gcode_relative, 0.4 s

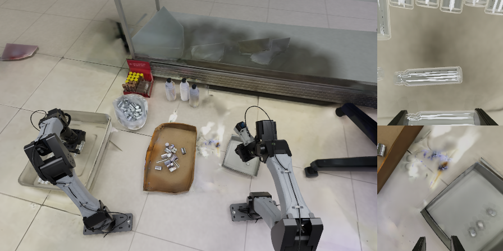R 222 -267 164, 41 31 -86, 41 -91 -13, 26. L 366 482 44, 5 0 -100, 98 -21 4, 65. Camera -143 -40 989, 52 -2 -85, -8 -100 -2

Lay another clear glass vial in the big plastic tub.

T1 G91 G1 X0.0 Y0.0 Z0.0 A0.0 B0.0 C0.0 S26.7
T2 G91 G1 X0.4 Y-0.7 Z19.1 A0.2 B0.0 C-5.6 S78.0
